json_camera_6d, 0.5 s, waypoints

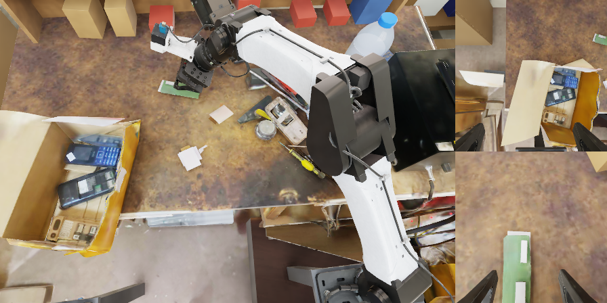R -110 -185 651, -64 15 75, 20 -92 35, 66. L -404 -38 305, -9 -9 99, 99 -9 8, 95. Camera 590, 4 -37 -93
{"right": {"position": [-0.110, -0.185, 0.651], "rotation": [-0.742, -0.375, -0.555, 0.202, -0.915, 0.349], "gripper": 0.066}, "left": {"position": [-0.404, -0.038, 0.305], "rotation": [-0.081, -0.992, -0.097, 0.993, -0.088, 0.078], "gripper": 0.095}}

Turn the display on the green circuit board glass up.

{"right": {"position": [-0.113, -0.176, 0.660], "rotation": [-0.736, -0.378, -0.562, 0.181, -0.909, 0.375], "gripper": 0.066}, "left": {"position": [-0.404, -0.038, 0.305], "rotation": [-0.081, -0.992, -0.097, 0.993, -0.088, 0.078], "gripper": 0.095}}
